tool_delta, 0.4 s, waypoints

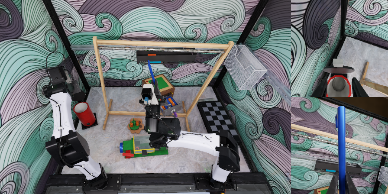R 37 383 403, 6 -47 88, 96 -23 -19, 9. L -422 562 547, -30 65 70, 92 0 40, 39. Camera 888, 0 76 65, 100 0 0

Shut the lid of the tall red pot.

R501496558477482515491 L504501502500501502501
